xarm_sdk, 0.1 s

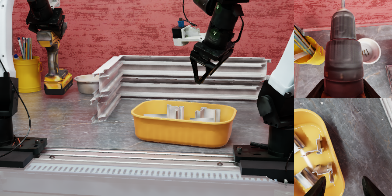R 218 -146 144, 36 24 -90, 85 -47 22, 54. L 500 336 209, 68 -3 -73, -7 -100 -3, 50. Camera -870 -114 351, 96 10 -24, 10 -99 0
right.set_servo_cartesian([218.2, -146.0, 144.3, 166.5, -22.2, 66.2])
right.set_gripper_position(504)
left.set_servo_cartesian([500.3, 336.3, 209.2, -177.8, -42.9, -5.6])
left.set_gripper_position(466)

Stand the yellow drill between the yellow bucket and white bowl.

right.set_servo_cartesian([192.1, -133.4, 146.2, 171.6, -13.1, 74.1])
right.set_gripper_position(417)
left.set_servo_cartesian([545.3, 351.1, 204.1, -174.9, -45.1, -4.1])
left.set_gripper_position(73)
